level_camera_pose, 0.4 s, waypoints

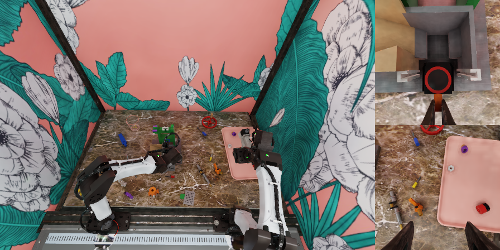R 270 688 386, -10 82 57, 99 1 16, 64. L -103 860 410, -1 86 50, 100 -1 4, 10. Camera 910, 1 78 63, 100 -2 0
R567672347490582557599501516064 L474715352499586550600499504010

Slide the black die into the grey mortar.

R567672347490582557599501516063 L474719353498586550600500505000
